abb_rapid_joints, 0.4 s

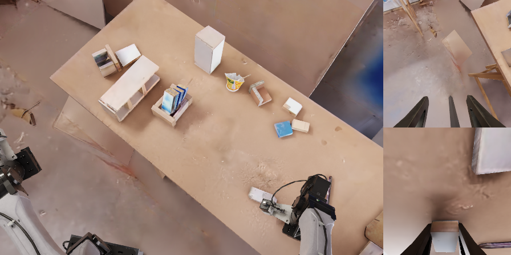R joints -18 85 42 -46 11 -92, 200 -320 16, -6 -16 -98, 96 -27 -1, 36. L joints 54 66 63 -53 9 11, 191 460 205, 43 36 -83, 65 -76 0, 57. Camera 56 -29 1060, 35 7 -93, 20 -98 0
T_ROB_R: MoveAbsJ [-17.7,85.2,42.0,-46.3,10.9,-91.9], vmax, fine, tool0;
T_ROB_R: g_MoveTo 36.5;
T_ROB_L: MoveAbsJ [53.8,66.5,63.2,-52.7,8.7,11.4], vmax, fine, tool0;
T_ROB_L: g_MoveTo 56.7;

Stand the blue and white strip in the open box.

T_ROB_R: MoveAbsJ [-15.1,82.6,50.1,-60.2,13.6,-85.2], vmax, fine, tool0;
T_ROB_R: g_MoveTo 24.6;
T_ROB_L: g_MoveTo 57.4;
